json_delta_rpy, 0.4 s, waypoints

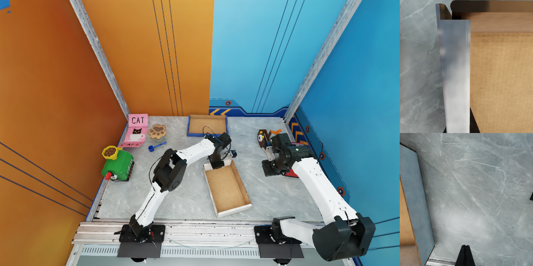R 237 -273 170, 24 4 -97, 16 -99 0, 0. L 335 -51 40, 6 -17 -98, -97 -26 -2, 8. Camera -123 40 882, 64 1 -77, 1 -100 0

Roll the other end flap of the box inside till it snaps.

{"right": {"position": {"x": 4.3, "y": -4.1, "z": 14.8}, "rotation": {"roll": 0.7, "pitch": -6.0, "yaw": 0.6}}, "left": {"position": {"x": -4.5, "y": -2.5, "z": -0.4}, "rotation": {"roll": 0.1, "pitch": 1.4, "yaw": -3.6}, "grip": 0.00}}
